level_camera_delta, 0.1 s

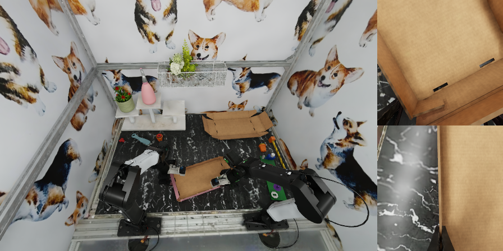R 180 858 302, -41 91 -8, -32 -6 95, 2. L -90 856 347, 39 91 -10, -17 -4 -98, 91. Camera 895, 0 76 65, 100 0 0

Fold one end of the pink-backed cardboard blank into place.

R516514494495508490498 L507493509485488519500
